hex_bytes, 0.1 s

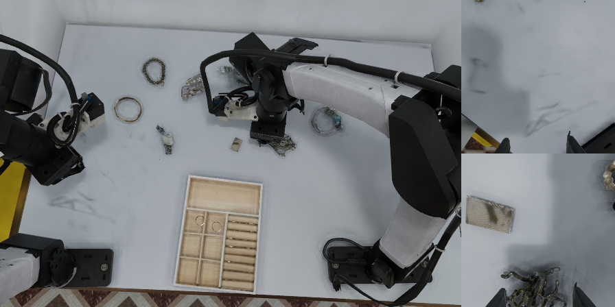R 95 674 282, 0 100 0, 15 0 99, 48. L -265 571 178, 11 99 11, 71 0 -70, 40. Camera 702, 3 95 32, 100 -3 0

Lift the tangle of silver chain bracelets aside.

8047FE81E7F88038007768008008008048068008F3
